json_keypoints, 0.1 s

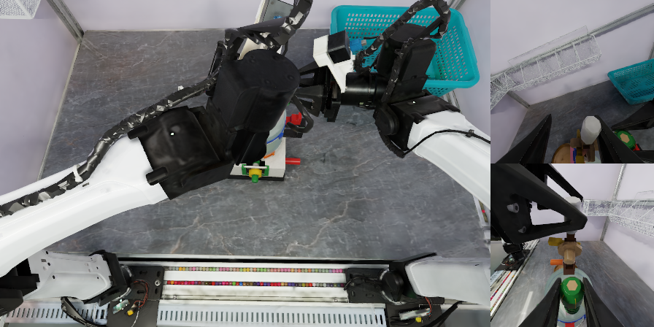R 326 -59 273, 12 99 -9, 99 -12 5, 29. L 330 6 358, 98 -4 -20, -11 -93 -34, 60. Camera 5 -2 693, 38 3 -92, 1 -100 -3
{"right": {"points": [311.2, -177.7, 284.0, 301.3, -56.3, 271.6, 349.8, -62.0, 273.9]}, "left": {"points": [213.1, 10.4, 382.7, 326.1, -31.8, 344.6, 334.8, 43.1, 371.9]}}

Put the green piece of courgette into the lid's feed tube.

{"right": {"points": [312.0, -172.5, 281.8, 306.1, -51.8, 269.8, 343.8, -55.7, 271.3]}, "left": {"points": [212.9, 10.3, 382.6, 326.0, -31.9, 344.6, 334.6, 43.0, 371.8]}}
